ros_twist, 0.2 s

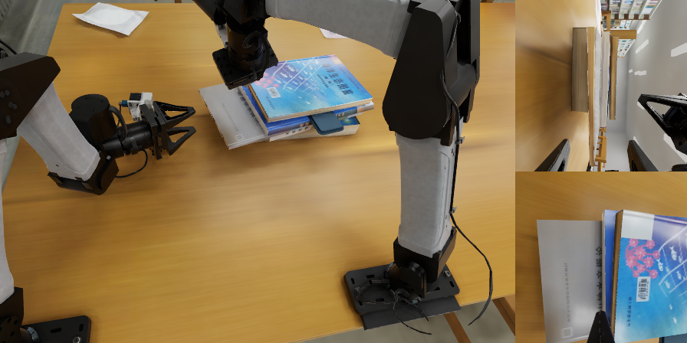R 405 -83 151, 41 -11 -91, 23 -95 22, 0. L 378 36 75, 36 -93 -6, 1 -6 100, 53. Camera -101 24 552, 56 -18 -81, -18 -98 9

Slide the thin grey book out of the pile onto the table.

right_twist: {linear: {x: 0.007, y: -0.001, z: -0.016}, angular: {x: 0.00, y: 0.00, z: 0.00}}
right_gripper: {position: 0.000}
left_twist: {linear: {x: 0.005, y: -0.014, z: -0.007}, angular: {x: 0.00, y: 0.00, z: 0.00}}
left_gripper: {position: 0.053}
